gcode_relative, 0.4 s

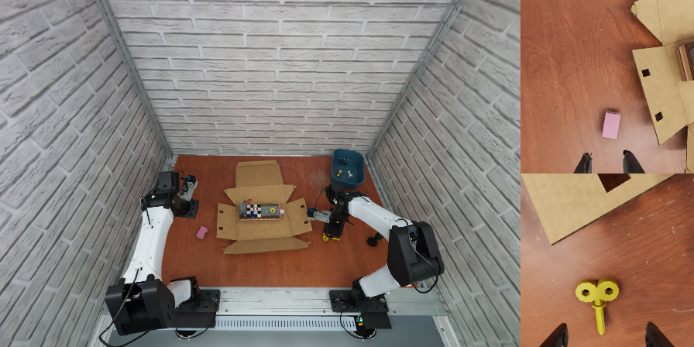R 256 -241 62, 3 0 -100, 91 -40 3, 59. L 280 317 189, 44 -7 -89, -18 -98 -1, 22. Camera -124 64 901, 63 -1 -78, 0 -100 1

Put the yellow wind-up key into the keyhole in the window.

T1 G91 G1 X0.5 Y0.1 Z0.0 A0.0 B0.1 C0.3 S59.7
T2 G91 G1 X11.4 Y6.3 Z5.0 A0.2 B0.9 C0.5 S21.5
